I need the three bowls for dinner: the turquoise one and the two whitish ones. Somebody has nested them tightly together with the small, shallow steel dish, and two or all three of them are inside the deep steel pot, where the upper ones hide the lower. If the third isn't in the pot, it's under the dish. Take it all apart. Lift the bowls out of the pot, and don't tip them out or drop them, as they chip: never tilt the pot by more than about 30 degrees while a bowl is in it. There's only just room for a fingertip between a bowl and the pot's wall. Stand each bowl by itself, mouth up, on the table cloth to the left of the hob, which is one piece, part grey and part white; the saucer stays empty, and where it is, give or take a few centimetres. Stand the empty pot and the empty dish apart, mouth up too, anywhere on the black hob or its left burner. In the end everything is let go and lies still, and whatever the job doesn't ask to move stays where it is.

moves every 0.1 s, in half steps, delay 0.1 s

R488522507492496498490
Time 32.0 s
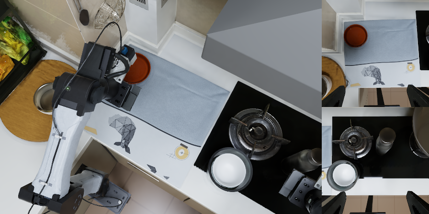C570 R594685265524588540587499450093 L474684332525588541587498451092

R474544516485494497490
R455578526473490492477
R444596532466488487481
R439610530460488485472
R444612530458490481480
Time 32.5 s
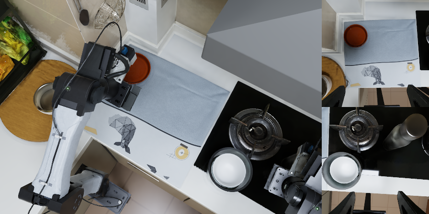C570 R582702272521594527592490463055 L474684332525588541587498451092

R447616533457492480473
R450616534457492480481
R462590527467496481483
R475568520475498484491
R490532512488502486500
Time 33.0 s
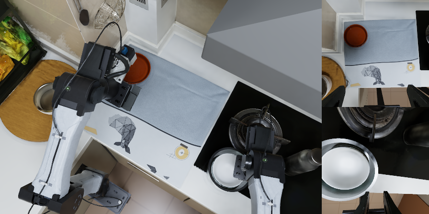C570 R570725278527596502594474477019 L474684332525588541587498451092

R500512504497502490500
R505502502501502493500
hold
hold
hold
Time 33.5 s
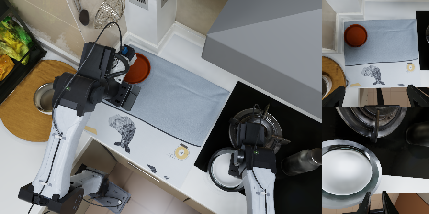C570 R570726279530596500593471477019 L474684332525588541587498451092

hold
hold
hold
hold
hold
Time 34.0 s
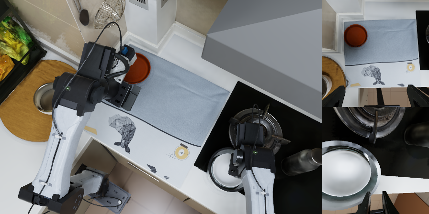C570 R570727279531595500593470477019 L474684332525588541587498451092

hold
R498520501
R499540503501500497500
R501552497
R503552496
R511548492496502497500
R519548490495506498500
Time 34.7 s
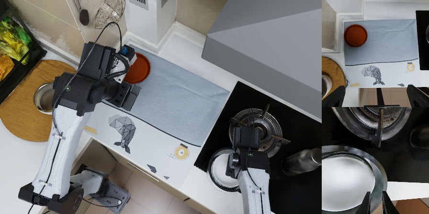C570 R570736280532595502592469476019 L474684332525588541587498451092

R519544490493504499500
R516542492494504501500
R508536494496500500500
R502536495496498500500
R502526495494498501500
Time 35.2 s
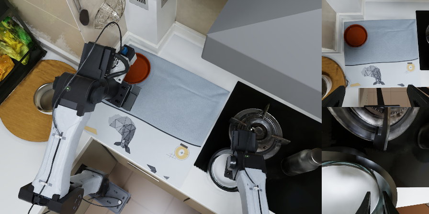C570 R571743280533594502592469476019 L474684332525588541587498451092

R503516494494498501500
R504508495
R504506495
R504506495
R504506495
R503506496
R503506496
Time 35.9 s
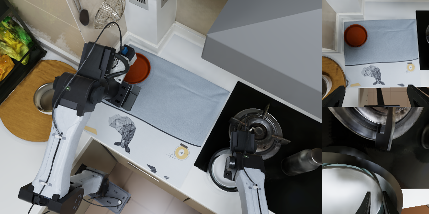C570 R571744279533595501592468477019 L474684332525588541587498451092

R501504497
hold
hold
R506474515513502511482
R508446532527502524482
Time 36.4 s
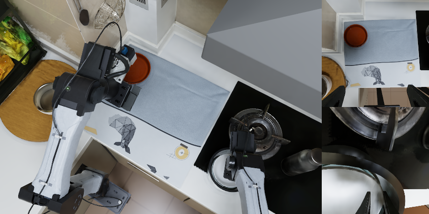C570 R571745279532595500592469478010 L474684332525588541587498451092

R504446532530500534491
R500450530528496535492
R490486507510494524494
R485518490496494514495
R488508495501496536500
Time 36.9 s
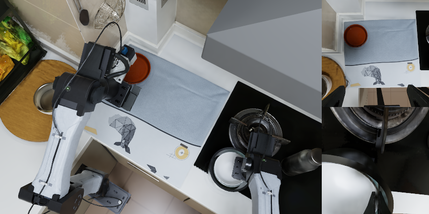C570 R573742280516598507596486474005 L474684332525588541587498451092

R489496501510498565500
R489468506516498577496
R486438516523494574497
R482390526528490548500
R484354534533490523500
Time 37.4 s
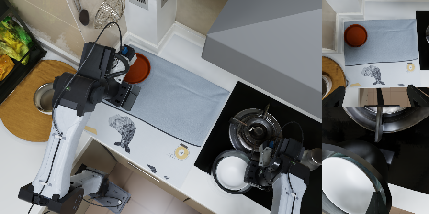C570 R574737275477597506592524470002 L474684332525588541587498451092

R485372535528490510500
R485408526519492506500
R487444518515496503499
R490460519515498503499
R492468518515498503499
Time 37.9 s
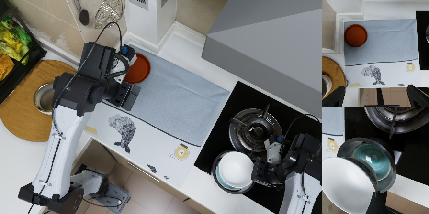C570 R573725277473596509592528474002 L474684332525588541587498451092

R492468518515498503499
R490468519515498503499
R490468519515498503499
R492470515513500502499
R493478508510500502499
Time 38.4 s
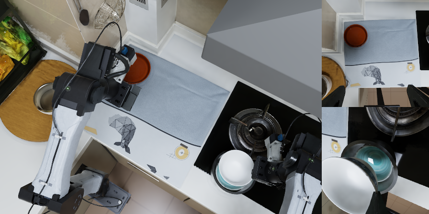C570 R572723279472595513592530476002 L474684332525588541587498451092

R496484505
R498490501
R500496500
hold
hold
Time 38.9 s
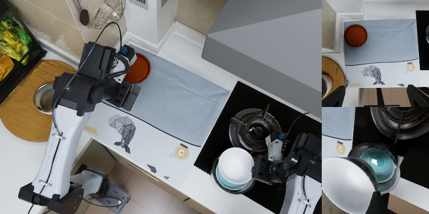C570 R571721280471595516592532477002 L474684332525588541587498451092

hold
R468506499496496500499
R436512500494494501499
R400512529493492499499
R385514552492494498499
R375518562492498498499
R373520563492502498499
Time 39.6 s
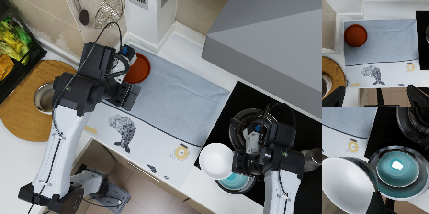C570 R551719286470594514594532489002 L474684332525588541587498451092

R372532561489504497499
R369538561486506496499
R371546560488506495499
R371550560490506494499
R378562556492506493499
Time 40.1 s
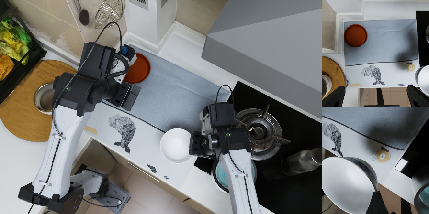C570 R521722298468594511594532495002 L474684332525588541587498451092

R386574554492506493499
R431616523485508490499
R470652495482510487499
R505654479480510488499
R517646473478510489499
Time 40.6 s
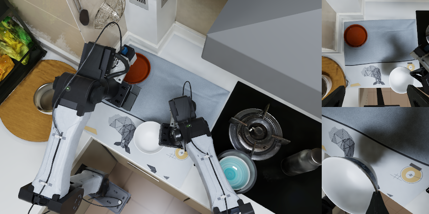C570 R505738305468594510594532494002 L474684332525588541587498451092

R509590495492506493499
R503542514503506496499
R503524514503504496499
R506528503497504495499
R508528498494504494499
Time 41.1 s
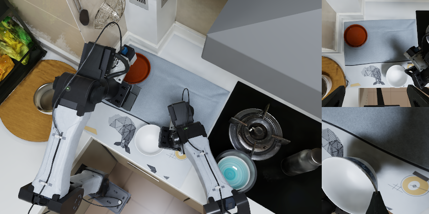C570 R505744306468594511594533494002 L474684332525588541587498451092

R508528498494504494499
R508528498494504494499
R508528498494504494499
R508528498494504494499
R506524499495502496499
R505518497
R504510498
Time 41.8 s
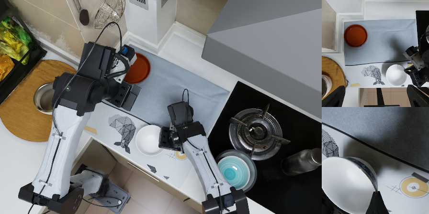C570 R505747306470595510595531492002 L474684332525588541587498451092

R503506496
R502506495
R502506495
hold
hold
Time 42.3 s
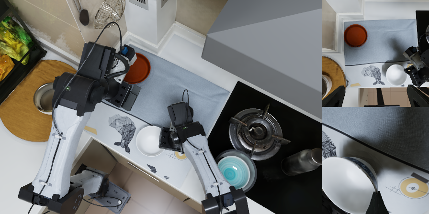C570 R506748306470595510595531491002 L474684332525588541587498451092

hold
hold
R500500500500500500517
R500500500500500500517
R500498500500500500512
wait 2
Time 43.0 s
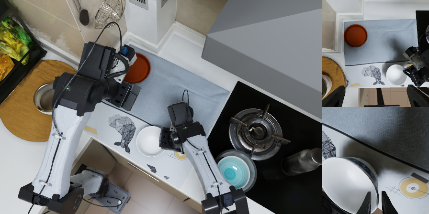C570 R505748306470595510595531491018 L474684332525588541587498451092

hold
R502468499
R505436497
R524384494
R539342497514500504500
R576334482519500506500
R599342470524500507500
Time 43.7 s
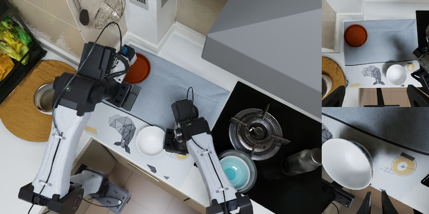C570 R513734299473596502595527487018 L474684332525588541587498451092

R621388447523498508500
R630432433518494508500
R632476416510492506500
R628500413507488505500
R593520437509486504500
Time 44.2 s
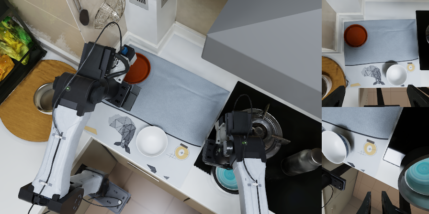C570 R543723286471595509593530481018 L474684332525588541587498451092

R562532458511484503500
R522518482511484503500
R502500490509486504500
R496486500511490503500
R496484500510494502500
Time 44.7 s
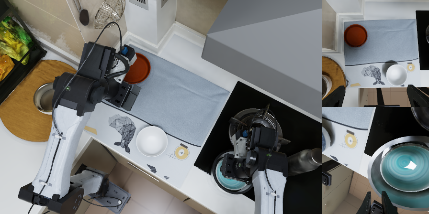C570 R551729281469595508594531487018 L474684332525588541587498451092

R496486500508496502500
R497486499508496502500
R497486499508498502500
R497490499
R497494499
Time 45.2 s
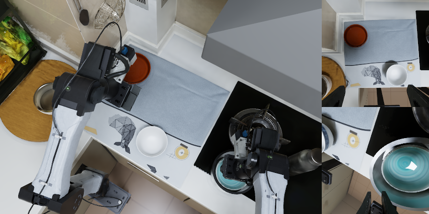C570 R551727281468594511594533490018 L474684332525588541587498451092

hold
hold
hold
R497534504494498497500
R495566507489496492500
R495576503487496493500
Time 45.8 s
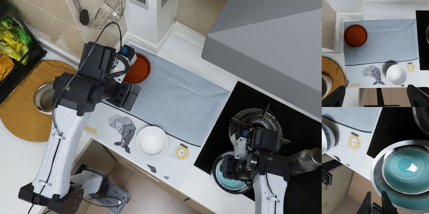C570 R551729282469594513594533491018 L474684332525588541587498451092

R495578496485498492500
R493566495487500498500
R486560496489500501500
R486560494489500501500
R485560492489500501500
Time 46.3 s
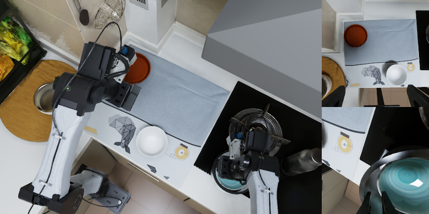C570 R550741282470595511595531491018 L474684332525588541587498451092

R486554491489500501500
R488548490489500501500
R497534495496502500500
R504522498499506498500
R503516496
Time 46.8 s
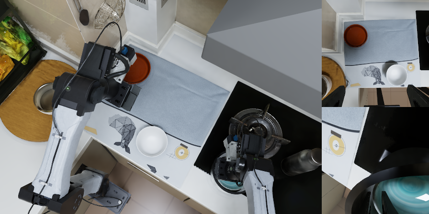C570 R549747282470595512595531492018 L474684332525588541587498451092

R500510496
R498506496
R498506496
R500506496
R500506496
R500506496
R500506496
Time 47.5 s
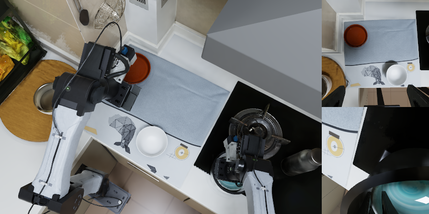C570 R549748282470595512594531490018 L474684332525588541587498451092

R501506497
R501506497
R501504497
R501504497
R501504497
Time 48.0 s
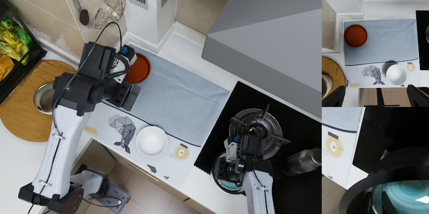C570 R549748282470595512594531489018 L474684332525588541587498451092

R501504497
R501504497
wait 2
R505476518509498486482
R507450535518498474482
R507450535517498468492
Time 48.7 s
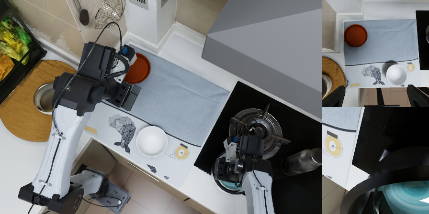C570 R549748282474596511596527490009 L474684332525588541587498451092

R509450534516500466492
R507482512505504479493
R503508494495504491494
R504478500499504480494
R505446509503502462494
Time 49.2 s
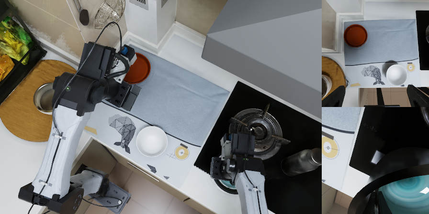C570 R549747282485598510598516490007 L474684332525588541587498451092

R507424512502502444494
R513408525506504438495
R515380528515506456500
R515358533522508473500
R517384527519508485500
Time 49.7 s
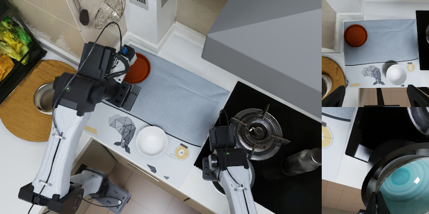C570 R548734280512599500599488493005 L474684332525588541587498451092

R514416522516506492497
R510446515512504493497
R507458517513504495497
R507462521514502497497
R506464520514502497497
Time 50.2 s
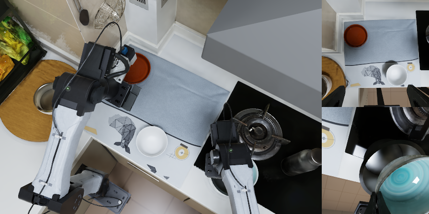C570 R549727280514599501599486491005 L474684332525588541587498451092

R506466520514502497497
R505468518514502497497
R505472513512502496497
R504480507508502498497
R503484505506500499497
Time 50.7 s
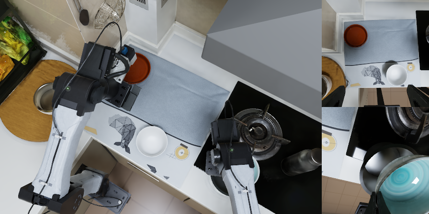C570 R549724282516599504598485489005 L474684332525588541587498451092

R501488502
R502492499
R502496499
hold
hold
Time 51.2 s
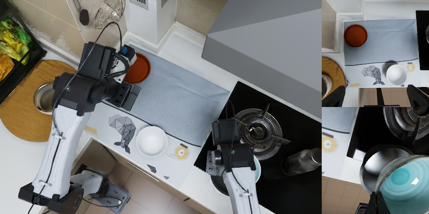C570 R550723282516599506598485489005 L474684332525588541587498451092

hold
R478508518497492499497
R457512539493482499497
R428514573493470499497
R408524595490462498497
R394530604491458500497
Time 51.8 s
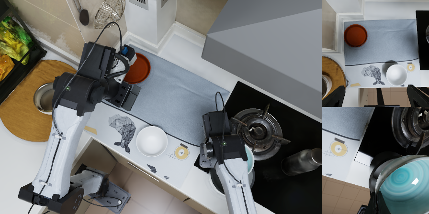C570 R541721292515598509599485501005 L474684332525588541587498451092

R391534606492456502497
R392544603492456502497
R392554603492458502497
R398572593489460501497
R402588584490464503497
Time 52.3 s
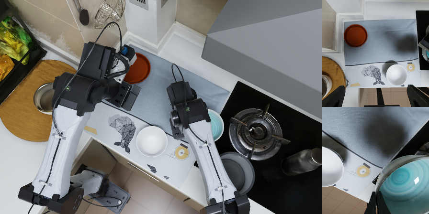C570 R520726316513598513595484526005 L474684332525588541587498451092

R434616542487472500497
R463636506484482500497
R491622487486490499497
R508608480487496498497
R502580492493496499497
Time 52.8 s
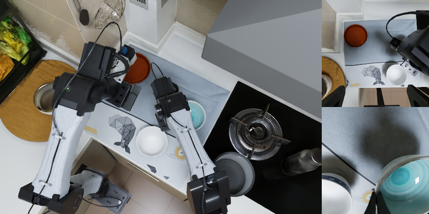C570 R513744323512598513592484536005 L474684332525588541587498451092

R497554504496498502497
R496534505
R496534497494498501497
R496534493493498499497
R496534493493498499497
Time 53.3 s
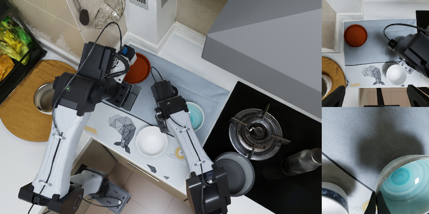C570 R513747324511598515592484536005 L474684332525588541587498451092

R499534494493498499497
R499534494493498499497
R500534491493498499497
R502530490493498499497
R502522490493498499497
R499510494
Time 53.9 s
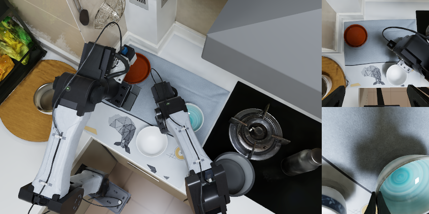C570 R513750324512598513592484537005 L474684332525588541587498451092

R498504496
R498506496
R498506496
R498504496
R499504498
R499504498
R499504498
R499504498
R499504498
R499504498
hold
R501504497
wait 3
R499504498498502501515
R499504498498502501515
R499502498498502501511
R499490503
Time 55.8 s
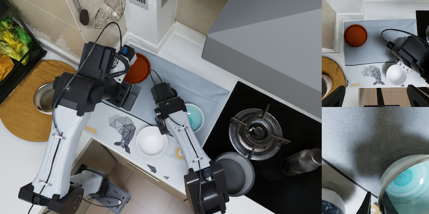C570 R513753323512599511591485538018 L474684332525588541587498451092

R500484504
R500484504
R497458504
R496430502
R504386498514504504500
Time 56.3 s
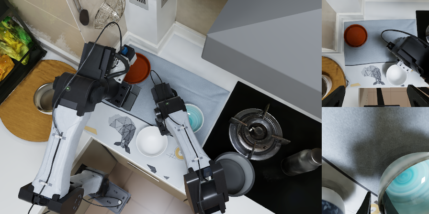C570 R513750320513599506591485538018 L474684332525588541587498451092

R509358495523508506500
R532344462535516506511
R551338443548522509511
R574364413553530510508
R589398398554536508500
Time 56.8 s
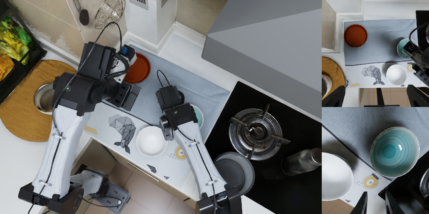C570 R518727311508597524595485528030 L474684332525588541587498451092

R601444387553544506500
R603468384554546503500
R603490386549546503500
R604502393548544504500
R583520426535534502500
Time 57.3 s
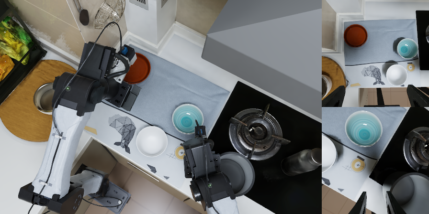C570 R536723286511584552599488498031 L474684332525588541587498451092

R561534454521522498500
R536524483512512496500
R523512492504508495500
R514492501507506496500
R514486504509506495500
